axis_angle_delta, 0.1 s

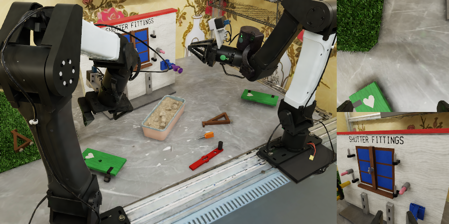R 374 -190 219, 77 63 10, 64 -77 -1, 25. L 275 172 105, 38 24 -89, 16 -97 -20, 88. Camera -355 291 545, 73 -39 -56, -47 -88 0

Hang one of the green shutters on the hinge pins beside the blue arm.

right position: 0.1 -0.1 0.1; rotation: -0.53 -0.74 -0.41 0.6; gripper: 2.5
left position: -2.4 0.8 -0.4; rotation: -0.37 0.47 0.80 14.4; gripper: 8.8
